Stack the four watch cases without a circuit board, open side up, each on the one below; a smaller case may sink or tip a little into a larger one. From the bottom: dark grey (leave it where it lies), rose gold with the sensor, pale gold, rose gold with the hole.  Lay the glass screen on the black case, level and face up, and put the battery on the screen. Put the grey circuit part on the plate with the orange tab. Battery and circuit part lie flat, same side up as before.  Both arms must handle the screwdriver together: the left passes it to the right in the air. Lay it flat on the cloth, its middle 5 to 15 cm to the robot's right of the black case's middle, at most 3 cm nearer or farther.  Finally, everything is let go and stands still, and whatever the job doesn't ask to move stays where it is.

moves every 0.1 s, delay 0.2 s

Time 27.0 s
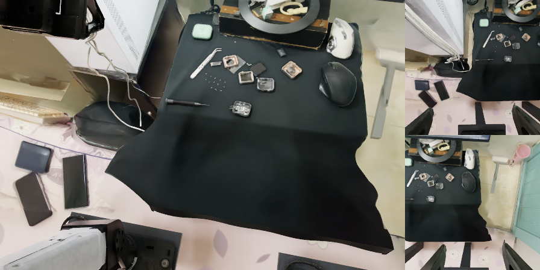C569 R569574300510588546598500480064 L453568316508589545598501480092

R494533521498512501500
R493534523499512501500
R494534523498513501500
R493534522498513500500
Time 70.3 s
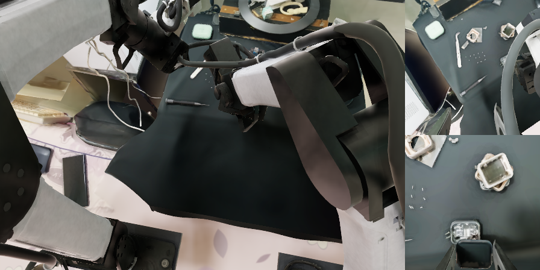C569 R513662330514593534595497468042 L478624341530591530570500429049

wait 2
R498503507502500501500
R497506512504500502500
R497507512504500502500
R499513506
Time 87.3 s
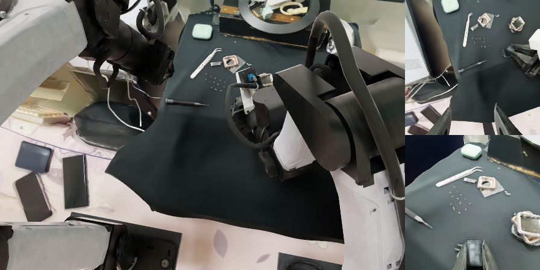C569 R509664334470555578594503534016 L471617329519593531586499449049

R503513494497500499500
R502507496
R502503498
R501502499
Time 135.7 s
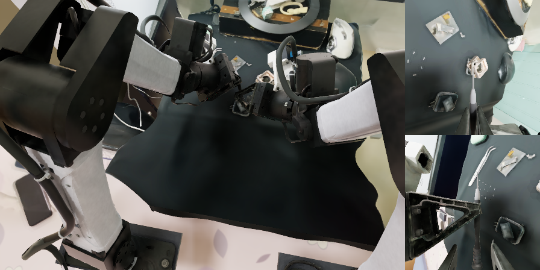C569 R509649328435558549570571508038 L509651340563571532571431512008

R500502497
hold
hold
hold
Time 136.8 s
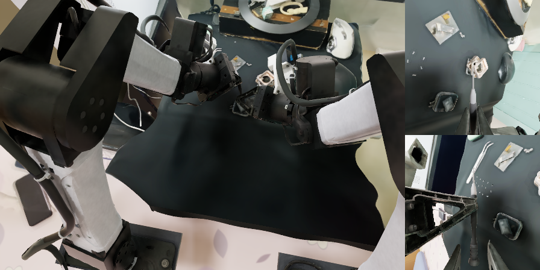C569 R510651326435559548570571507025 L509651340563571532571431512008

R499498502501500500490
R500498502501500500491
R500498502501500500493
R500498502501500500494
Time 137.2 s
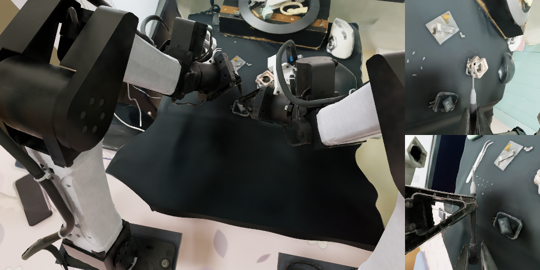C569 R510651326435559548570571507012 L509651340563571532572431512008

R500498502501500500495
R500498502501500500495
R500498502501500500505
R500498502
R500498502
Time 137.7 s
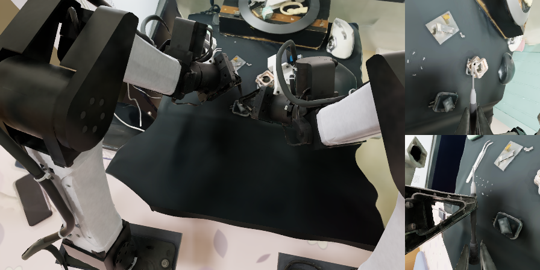C569 R510651326435559548570571507012 L509651340563571532572431512008

R500498502
R500498502 L500500500500500500525
R500498502 L500500500500500500525
R500499502 L500500500500500500513
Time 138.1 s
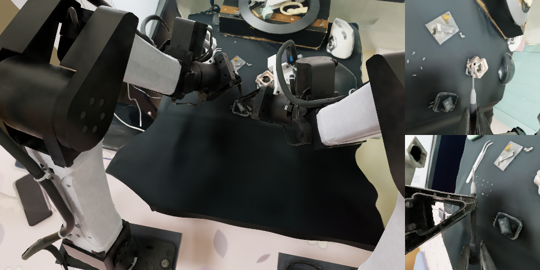C569 R510651326435559548570571507012 L509651340563571532571431512019

R500499501
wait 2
L491491498
L482481497
L474473491
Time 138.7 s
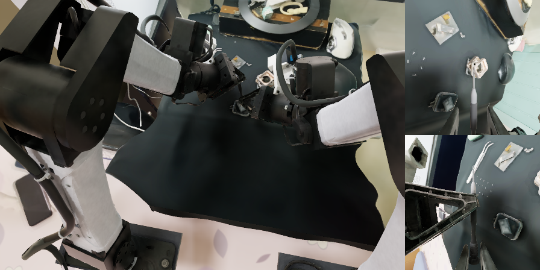C569 R510651327435559549570571507012 L509650340563571532572431512032

L468471487
L475486484
R508489499501501493500 L472489474
R516479497501502485500 L465487465497502500500
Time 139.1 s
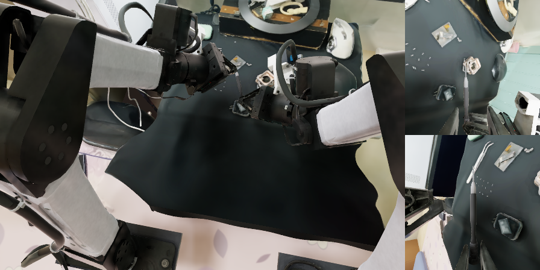C569 R510651327435559549570571507012 L503639340563569535571430511032

R525478499504503479500 L470489471
R531483503509503476500 L484494485
R537501500507503474500 L495507488498503500500
R541514494504504473500 L495513486496502501500
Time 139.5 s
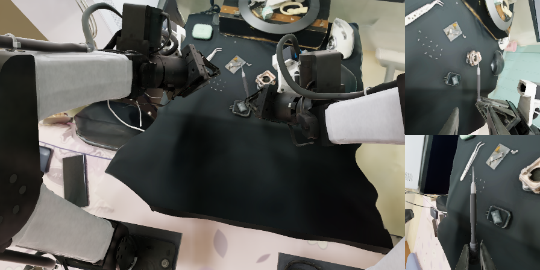C569 R515646325447569550580559505012 L495632334564568536570430510032

R544521490502504473500 L494513487495502501500
R546525486501505472500 L494513487495501501500
R541527486501505473500 L495510491497501501500
R535527488500505476500 L497507495
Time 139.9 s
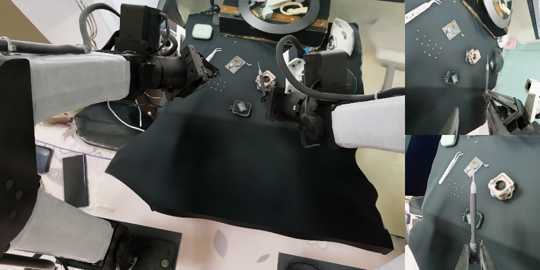C569 R525650324467577554593537504012 L495633332564570533571430511032

R529526489499504479500 L499504498
R520524487497503486500 L499503499
R516524485496502488500 L499503499
R512523487496502489500 L499503499
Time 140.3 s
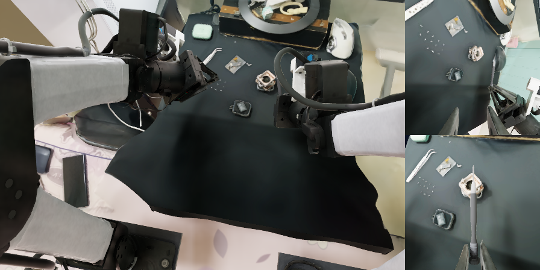C569 R533655324484580558598518501012 L494634331564570532571430510032

R511524486496502490500 L500503499
R510523485495502491500 L500502499
R510521485495502492500 L500502499
R508520486496501492500 L500502499
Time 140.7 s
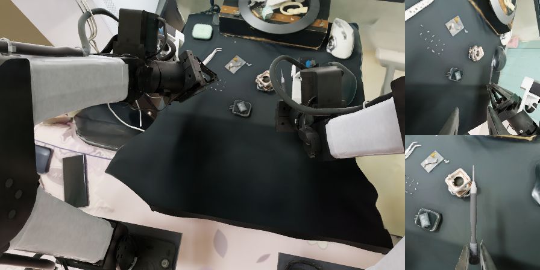C569 R536658324492580559599510500012 L494634331564570532571431511032

R508519486496501492500 L500502500
R508520485495501492500
R507517486496501494500
R505513487496501496500
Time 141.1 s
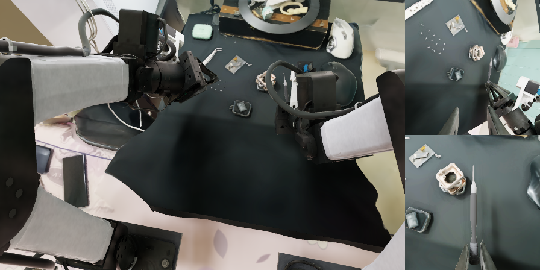C569 R537661324497581559600504499012 L494635331564570532571431511032

R504512486496500497500
R503511486496500498500
R503511486495500498500
R503511487495500498500
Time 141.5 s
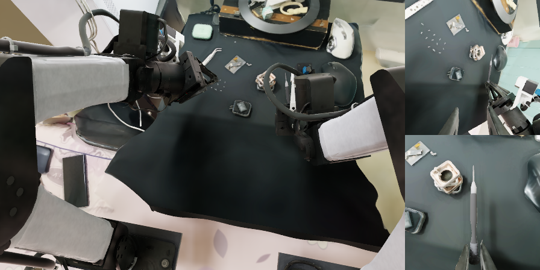C569 R538662323499580560600502499012 L494635331564570532571431511032

R502509490496500498500
R502508491497500499500
R501505494
R501502498
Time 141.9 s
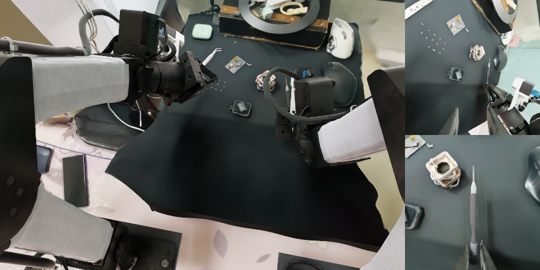C569 R538664321500582557600501498012 L494635331564570532571431511032

hold
hold
R502504501
R503509501
R502511501
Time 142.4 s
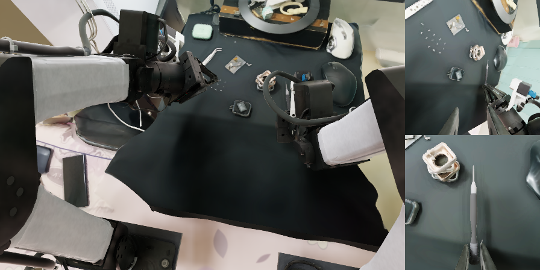C569 R539665320500583556600500499012 L494635331564570532571431511032

R502509501500501500500
R502507501
R502506503
R502503504
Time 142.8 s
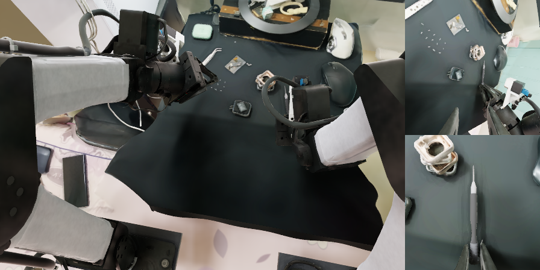C569 R539669319501583555600500499012 L494635331564570532571431511032

R502503503
R502503504
R502502504
R502501503
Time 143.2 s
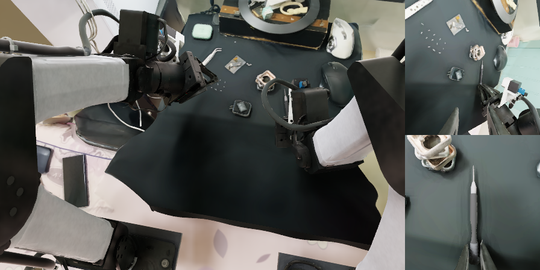C569 R539671319501583555600500499012 L494635331564570532571431511032

R502498504
R502498504
R502498504
R502498504
R502499503
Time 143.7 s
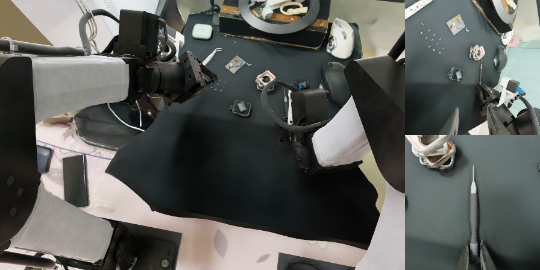C569 R539671319501583555600500499012 L494635331564570532571431511032

R502499503
R501499502
R500499502
R500499502
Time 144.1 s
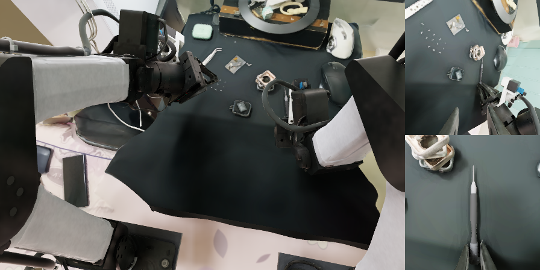C569 R539671319501583556600500498012 L494635331564570532571431511032

R500499502
R500499502
R500499502
hold
R500499502
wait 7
R500500500500500500517
R500500500500500500517
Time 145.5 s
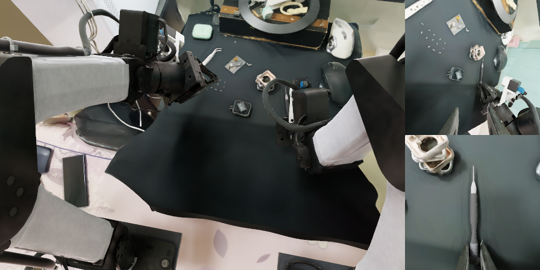C569 R539671320501583556600500498012 L494635331564571532571431511032

R500500500500500500510
hold
hold
hold
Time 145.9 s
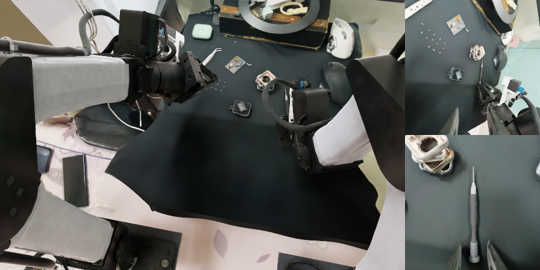C569 R539671320501583556600500498028 L494635331564571532571431511032

R499486508505500500500
R497472516509500501500
R498465516509500501500
R498461513508500501500
R500465494504500500500
R501470479
R502475468
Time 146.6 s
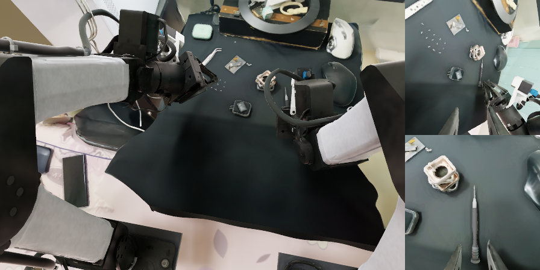C569 R539662324500579562600501498028 L494635331564571532571431511032

R502486473
R501489476
R500491476
R500490476
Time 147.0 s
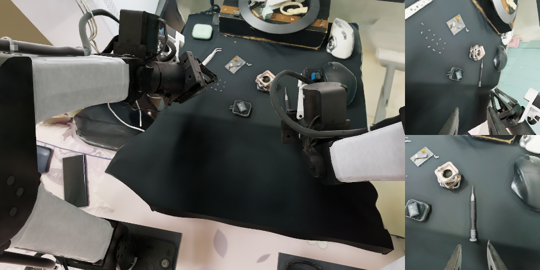C569 R540655317500578563600501498028 L494635331564571532571431511032

R500491480
R500493482
R499495483
R499496483
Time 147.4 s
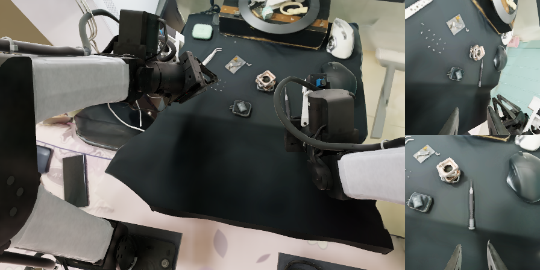C569 R541652312501577563600501497028 L494635331564571532571431511032

R499496484
R499496484
R499497485
R499499488
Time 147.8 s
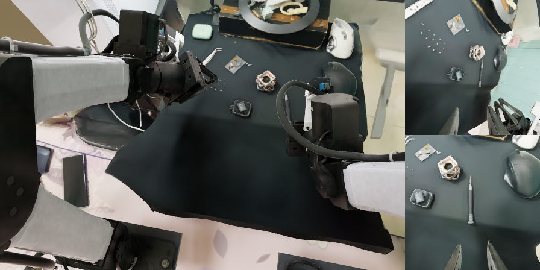C569 R541650309501577563600501497028 L494635331564571532571431511032

R498501490
R498501490
R498501490
R498501491
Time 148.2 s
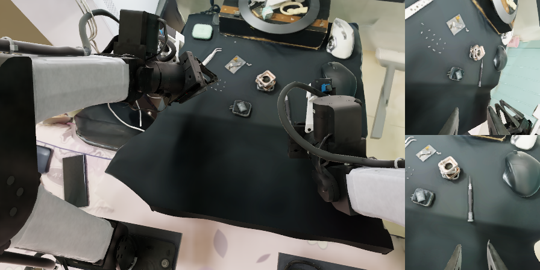C569 R541650309501577563600501497028 L494635331564570532571431511032

R499501494
R499501496
R499500497
hold
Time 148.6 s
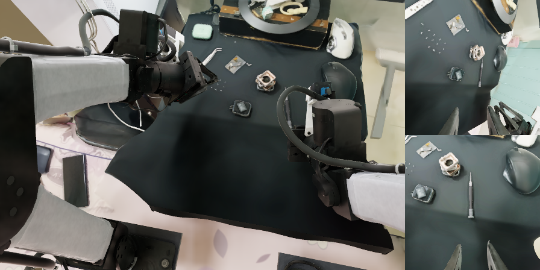C569 R541650307501578563600501497028 L494635331564570532571431511032

hold
hold
hold
hold
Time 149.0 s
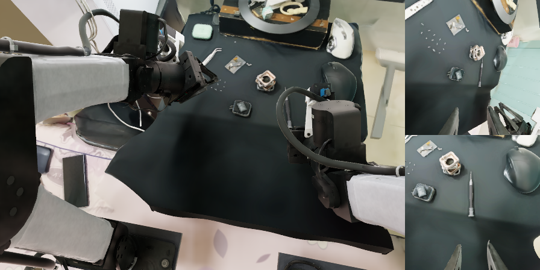C569 R541650306501578563600501498028 L494635331564570532571431511032

hold
hold
hold
hold
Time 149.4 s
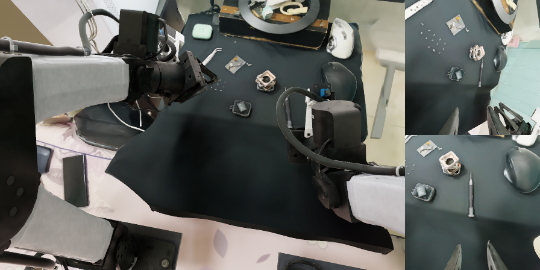C569 R541650306501578563600501498028 L494635331564570532571431511032

hold
hold
hold
hold
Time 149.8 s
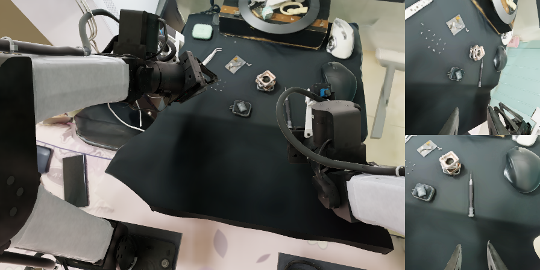C569 R541650306501578563600501498028 L494635331564570532571431511032

hold
hold
hold
hold
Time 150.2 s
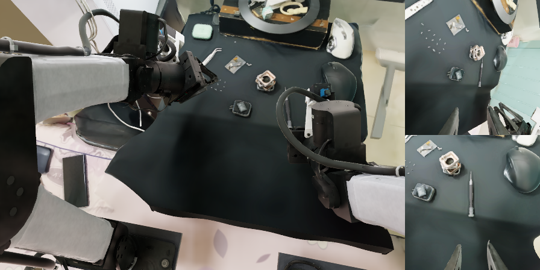C569 R541650306501578563600501498028 L494635331564570532571431511032

done
